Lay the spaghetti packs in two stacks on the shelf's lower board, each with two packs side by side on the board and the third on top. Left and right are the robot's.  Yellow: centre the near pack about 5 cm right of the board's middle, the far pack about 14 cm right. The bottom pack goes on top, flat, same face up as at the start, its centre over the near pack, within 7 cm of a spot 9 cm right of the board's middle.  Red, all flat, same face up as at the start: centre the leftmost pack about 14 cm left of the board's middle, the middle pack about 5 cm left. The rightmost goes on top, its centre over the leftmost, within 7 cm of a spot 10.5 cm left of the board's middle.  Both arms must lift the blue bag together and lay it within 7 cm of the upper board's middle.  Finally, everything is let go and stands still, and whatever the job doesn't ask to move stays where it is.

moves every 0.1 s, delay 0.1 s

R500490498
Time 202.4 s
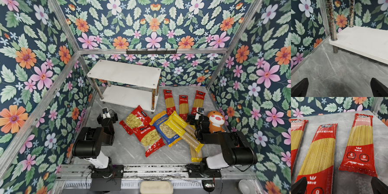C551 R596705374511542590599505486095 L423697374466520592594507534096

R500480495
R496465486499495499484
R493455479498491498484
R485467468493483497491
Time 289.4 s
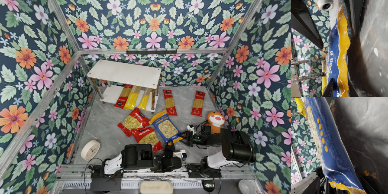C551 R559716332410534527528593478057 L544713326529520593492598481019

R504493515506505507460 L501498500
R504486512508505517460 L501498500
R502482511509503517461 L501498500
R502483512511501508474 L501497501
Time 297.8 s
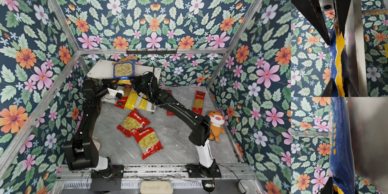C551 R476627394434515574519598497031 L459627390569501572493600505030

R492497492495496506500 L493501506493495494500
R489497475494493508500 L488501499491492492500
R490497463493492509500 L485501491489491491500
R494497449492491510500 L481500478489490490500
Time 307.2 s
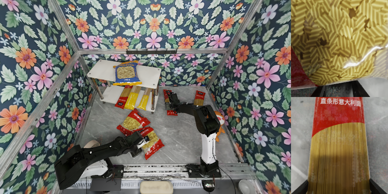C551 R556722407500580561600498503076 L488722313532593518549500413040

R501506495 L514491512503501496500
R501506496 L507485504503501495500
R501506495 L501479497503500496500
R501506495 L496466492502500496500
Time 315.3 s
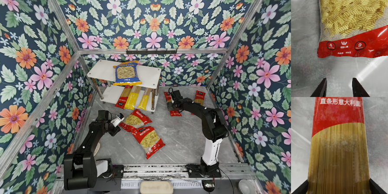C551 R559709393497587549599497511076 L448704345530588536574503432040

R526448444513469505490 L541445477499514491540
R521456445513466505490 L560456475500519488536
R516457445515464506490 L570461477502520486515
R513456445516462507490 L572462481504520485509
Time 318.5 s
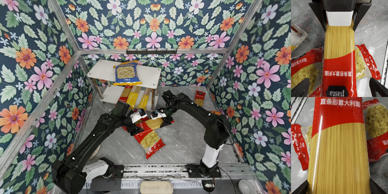C551 R519686346446581479466502594076 L492672335564573524536499407092

R497490496500499504490
R498494498
R499498500
hold
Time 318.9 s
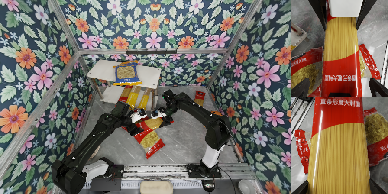C551 R518684345443579478465501594076 L492672335564573523536498407092

R500502501
R500502501
R500502501 L505506502
R500502501 L510512502
R501502502 L515521503
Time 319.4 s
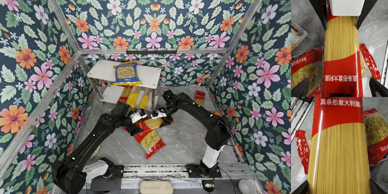C551 R518683345443579478465501594076 L492672335564573524536498407092

R501502501 L518530504
R501502501 L515537506
R501502501 L513537507
R501502501 L509531507
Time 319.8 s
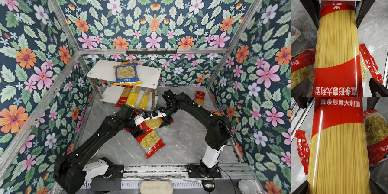C551 R518683345443579478465501594076 L496680335563574522536497407092

R501502501 L507526507503499498500
R501502501 L506516506503500498500
R501502501 L505509505
R501502501 L504501504502500499460
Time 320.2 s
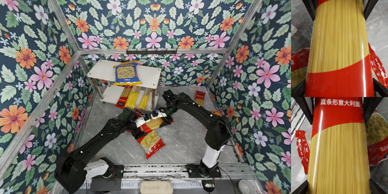C551 R518683345443579478465501594076 L497686336563574524537498407092

R501502501 L504498502501500499460
R501502501 L503499501501500500460
L503499501501500500460
L503499501501500500460
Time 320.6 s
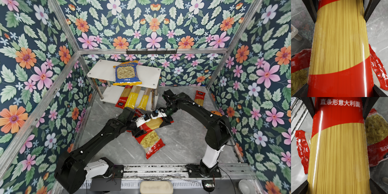C551 R518683345443579478465501594076 L497686336564573524537498407075

L503499501501500500460
L503499501
L503499501
L502499501
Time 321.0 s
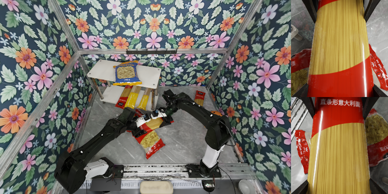C551 R518683345443579478465500594076 L497686336563574524537499407075

L502499501
L502499501
L502499501
L502499501
L502499501
L502499501
L502499501
L502499501
L502499501
L501499501
R499501500499501500519
R499501500499501500519
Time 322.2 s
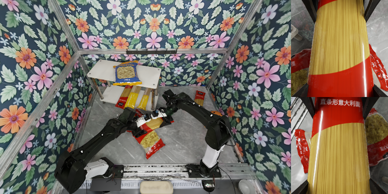C551 R518683345443579478465500594077 L498686336563574524537499407075

R499501500499501500517
R502504499 L501493501502501497490
R504505498 L502489502503501496490
R504505497 L503489502503501496490
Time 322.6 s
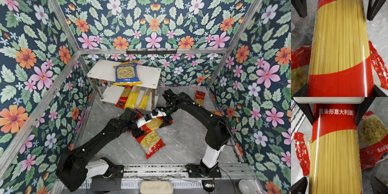C551 R517682346441578479467500594094 L497688336560576523538498407075

R508495499 L503489502503501496490
R512484501 L503489502503501496490
R522472508500504498500 L503490502503501496490
R533467513500509498500 L504493501502502496490
R545483518498519497500 L492496503501498497490
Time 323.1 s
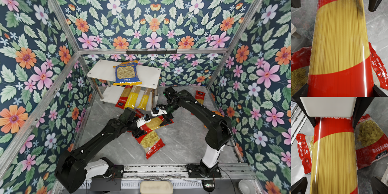C551 R518676347440578481467498594094 L497687336562575524537498407075

R550495519498526497500 L480499505501495499490
R550505520499531498500 L459503507501489500490
R549511525500534498500 L444508507499486501490
R548513532501536498500 L431513510497483502490
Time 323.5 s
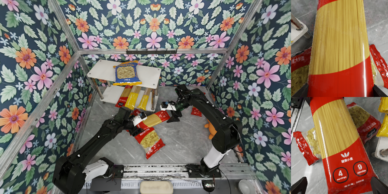C551 R535674353437578495496503600094 L488683340562570534547501412075

R548513537502537497500 L426516512495481503490
R548512538503537497500 L428517518494481502490
R549511538503538497500 L433518521493482501490
R551511537503538497500 L440517529493483500490
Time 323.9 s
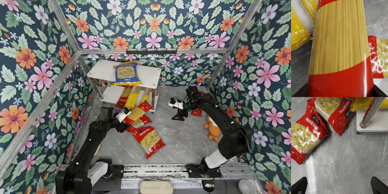C551 R548678361440579513527505596094 L464684348551571549567503426075

R552511538503539497500 L444515537493484499490
R553511538504539497500 L446508547496483498490
R553510538504539497500 L445501553500482498490
R555509538504539496500 L444499557502481499490
